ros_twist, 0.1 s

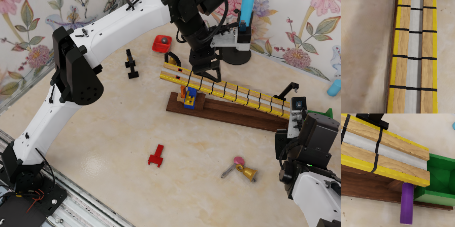R 454 -217 94, 79 13 -60, 38 -87 30, 45. L 478 31 178, 22 -47 -85, -91 -41 -2, 77. Camera -7 -140 714, 46 30 -83, 54 -84 -1

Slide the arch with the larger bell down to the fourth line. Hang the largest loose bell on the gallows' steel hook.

right_twist: {linear: {x: -0.040, y: 0.016, z: 0.044}, angular: {x: -0.28, y: 0.13, z: 0.19}}
right_gripper: {position: 0.046}
left_twist: {linear: {x: 0.024, y: 0.082, z: 0.058}, angular: {x: -0.06, y: -0.08, z: 0.40}}
left_gripper: {position: 0.079}
